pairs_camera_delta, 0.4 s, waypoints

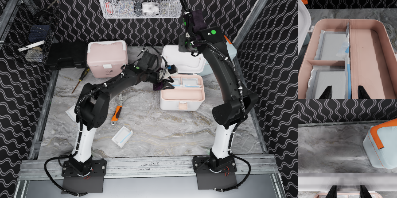R 175 -244 804, 1 -22 98, 100 3 0, 31. L 113 -73 886, 84 27 46, -3 89 -46, 37. Camera 897, 1 -46 -89

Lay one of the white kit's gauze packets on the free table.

R: rotation rx=+0.0 ry=+0.0 rz=+0.0 grip=-3 | L: position x=+0 y=+1 z=+1 rotation rx=-0.3 ry=-0.4 rz=+0.2 grip=-11
